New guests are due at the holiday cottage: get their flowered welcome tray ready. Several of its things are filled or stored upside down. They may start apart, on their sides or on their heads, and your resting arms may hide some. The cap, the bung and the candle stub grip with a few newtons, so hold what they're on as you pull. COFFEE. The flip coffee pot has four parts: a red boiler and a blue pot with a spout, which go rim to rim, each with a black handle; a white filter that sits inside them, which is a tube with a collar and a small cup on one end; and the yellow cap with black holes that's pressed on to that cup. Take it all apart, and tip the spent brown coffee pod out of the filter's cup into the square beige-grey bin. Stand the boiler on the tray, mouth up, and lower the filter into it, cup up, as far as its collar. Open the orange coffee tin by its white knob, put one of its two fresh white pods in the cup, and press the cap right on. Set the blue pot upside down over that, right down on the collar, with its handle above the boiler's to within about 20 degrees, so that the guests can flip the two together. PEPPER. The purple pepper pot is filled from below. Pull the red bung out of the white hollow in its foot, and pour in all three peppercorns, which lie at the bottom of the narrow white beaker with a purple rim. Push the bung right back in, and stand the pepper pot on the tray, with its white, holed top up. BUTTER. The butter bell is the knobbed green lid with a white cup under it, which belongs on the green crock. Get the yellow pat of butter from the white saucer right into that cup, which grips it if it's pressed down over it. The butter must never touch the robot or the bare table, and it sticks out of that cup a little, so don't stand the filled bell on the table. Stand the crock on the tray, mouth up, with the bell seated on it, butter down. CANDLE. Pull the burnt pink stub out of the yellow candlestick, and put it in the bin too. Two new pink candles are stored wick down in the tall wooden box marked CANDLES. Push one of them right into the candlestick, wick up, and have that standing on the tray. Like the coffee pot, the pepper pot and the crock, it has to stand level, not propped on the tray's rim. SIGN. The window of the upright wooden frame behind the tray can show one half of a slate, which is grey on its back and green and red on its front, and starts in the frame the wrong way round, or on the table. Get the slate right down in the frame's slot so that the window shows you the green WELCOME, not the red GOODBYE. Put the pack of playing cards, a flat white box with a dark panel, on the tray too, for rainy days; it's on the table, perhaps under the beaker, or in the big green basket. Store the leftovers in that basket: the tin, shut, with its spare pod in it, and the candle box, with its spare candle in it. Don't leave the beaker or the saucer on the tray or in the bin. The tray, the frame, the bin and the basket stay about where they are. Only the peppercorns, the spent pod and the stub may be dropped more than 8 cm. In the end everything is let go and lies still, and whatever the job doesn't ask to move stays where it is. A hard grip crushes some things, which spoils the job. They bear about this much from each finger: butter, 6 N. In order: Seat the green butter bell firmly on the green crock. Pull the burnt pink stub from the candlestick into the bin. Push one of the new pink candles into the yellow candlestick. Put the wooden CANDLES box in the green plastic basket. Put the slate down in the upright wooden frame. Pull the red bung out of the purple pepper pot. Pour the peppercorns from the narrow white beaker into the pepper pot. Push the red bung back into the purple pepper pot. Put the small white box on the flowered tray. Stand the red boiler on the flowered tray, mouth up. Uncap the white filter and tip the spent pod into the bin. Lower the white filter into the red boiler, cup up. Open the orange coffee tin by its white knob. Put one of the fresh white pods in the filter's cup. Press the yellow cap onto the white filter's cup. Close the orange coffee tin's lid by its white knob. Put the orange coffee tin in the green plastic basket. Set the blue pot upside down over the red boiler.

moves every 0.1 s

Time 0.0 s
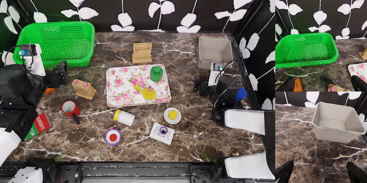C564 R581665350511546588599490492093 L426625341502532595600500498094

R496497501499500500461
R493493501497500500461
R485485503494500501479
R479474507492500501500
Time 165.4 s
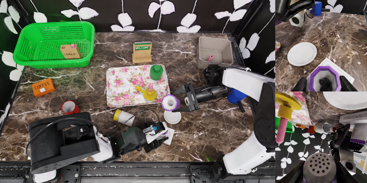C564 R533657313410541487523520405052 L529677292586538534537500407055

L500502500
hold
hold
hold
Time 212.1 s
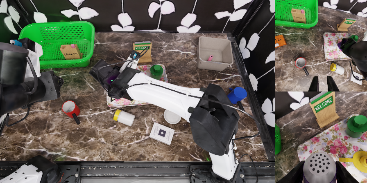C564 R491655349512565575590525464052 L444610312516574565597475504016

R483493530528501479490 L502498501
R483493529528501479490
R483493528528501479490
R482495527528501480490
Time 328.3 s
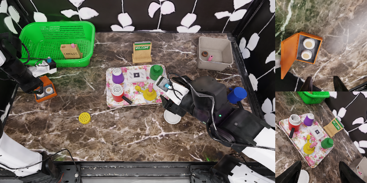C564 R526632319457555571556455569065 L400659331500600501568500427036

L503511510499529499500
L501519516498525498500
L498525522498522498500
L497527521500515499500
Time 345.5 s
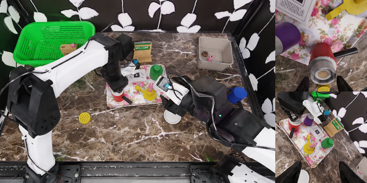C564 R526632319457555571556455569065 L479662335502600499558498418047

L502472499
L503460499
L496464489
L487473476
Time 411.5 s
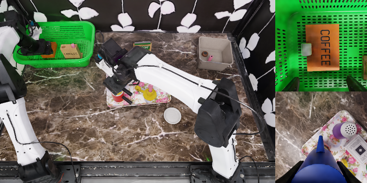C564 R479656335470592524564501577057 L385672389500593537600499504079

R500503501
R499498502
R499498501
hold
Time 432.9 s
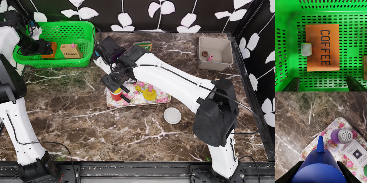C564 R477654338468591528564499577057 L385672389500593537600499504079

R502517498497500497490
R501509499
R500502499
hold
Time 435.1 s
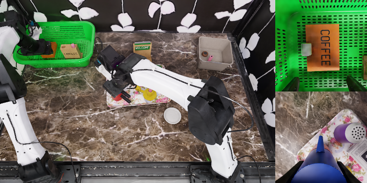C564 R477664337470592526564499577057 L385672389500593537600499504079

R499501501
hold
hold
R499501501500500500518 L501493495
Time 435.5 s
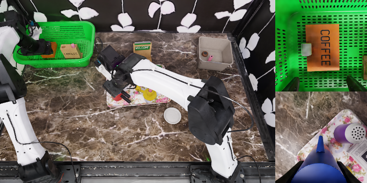C564 R477664337470592526564499576058 L385672389500593537600499504079

R499501501500500500518 L502485491
R500501501500500500513 L504474485
L505461482
R502496498 L505448481
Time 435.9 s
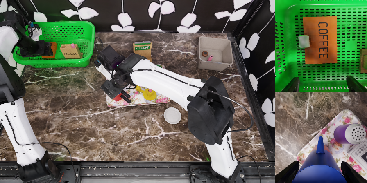C564 R477664338470592526565499576073 L386669386500594535600498504079

R504491496 L505445480
R508482494 L506450477
R511472491 L506456475
R514461488 L506459474
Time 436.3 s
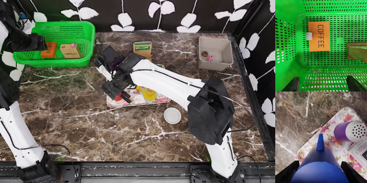C564 R478664336472593525565499576073 L387655381499592538600499504079

R515450487 L507459474
R515443487 L506457474
R515441487 L506454474
R519447484 L506452476
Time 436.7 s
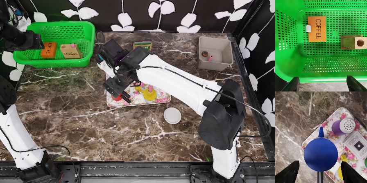C564 R482653333471592525565499576073 L389646375500593536600498504079

R524454479 L505450477
R523463480 L504461482
R520473483 L502473487
R515482487 L501484490
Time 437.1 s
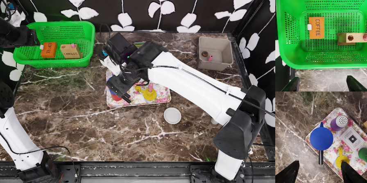C564 R486643329470592526564500576073 L390638372500593536600498504079

R514487488 L500488493
R513486489 L500487495
R513482489 L500487496
R512480490 L500487497
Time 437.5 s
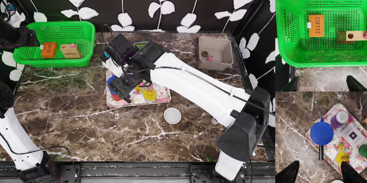C564 R488643328471592525564500576073 L390638370500593536600498504079

R510482491 L500488498
R508485493 L500492499
R507487494 L500497500
R507488494
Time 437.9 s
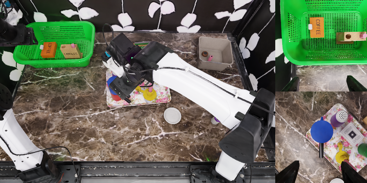C564 R489642327471592525564500576073 L390635370499593538600499504079

R507488495 L500503501
R505489495 L500503501
R503492497 L499503501
R502498499 L500503501
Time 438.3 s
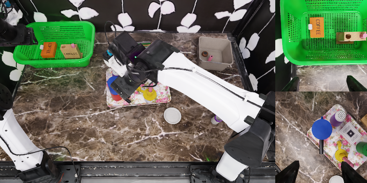C564 R490638326470592526564500576073 L390635370499593538600499504079

L500502501
L500503501
L500503501
L500502501
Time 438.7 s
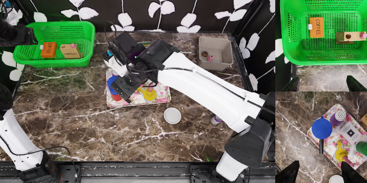C564 R491639325470592526564500576073 L390635370499593538600499504079

L500502501
L500502501
L500502501
L499502501
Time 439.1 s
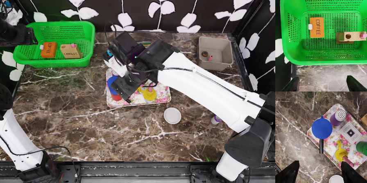C564 R491639325470592526564500576073 L390635370499593538600499504079

L499502501
L500502501
L500503501
L500503500
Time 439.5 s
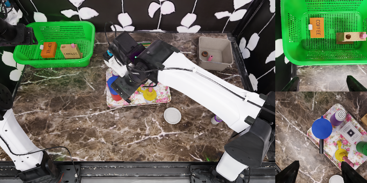C564 R491639325470592526564500576073 L390634370499592538600499504079

L500503500
L500503500
L500503500
done
